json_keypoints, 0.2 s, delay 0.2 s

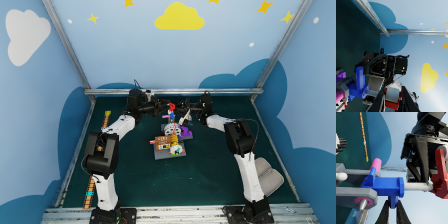R 504 30 185, 7 100 3, -7 -2 100, 12. L 477 57 244, 37 -91 -17, 7 -16 99, 24. Camera -112 78 906, 63 -3 -78, -2 -100 2
{"right": {"points": [494.9, -89.8, 182.1, 504.8, 30.2, 169.2, 502.6, 29.5, 201.2]}, "left": {"points": [431.9, 165.9, 265.0, 478.2, 53.1, 266.0, 475.3, 60.0, 223.0]}}

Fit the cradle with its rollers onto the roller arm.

{"right": {"points": [493.6, -89.1, 183.7, 505.5, 30.6, 177.1, 503.2, 30.2, 197.0]}, "left": {"points": [428.1, 164.4, 259.0, 476.8, 54.7, 248.9, 475.5, 57.7, 229.1]}}
